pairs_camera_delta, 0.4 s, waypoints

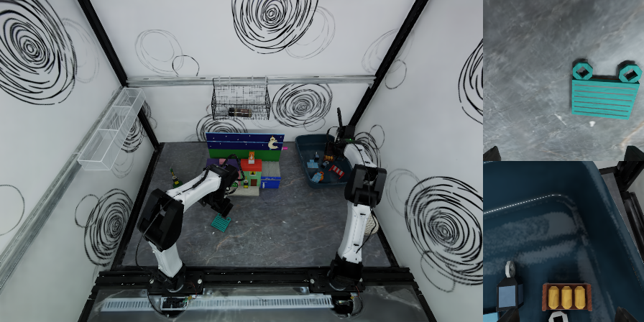R 501 -53 1080, 15 4 99, 97 17 -16, 68. L -120 212 858, -20 65 74, 87 47 -17, 88. Camera 890, 0 -64 -77

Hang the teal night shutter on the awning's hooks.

R: position x=+2 y=-12 z=-15 rotation rx=+1.0 ry=+0.5 rz=+0.3 grip=+1 | L: position x=+38 y=+6 z=+3 rotation rx=-15.3 ry=+2.3 rz=-0.8 grip=+1
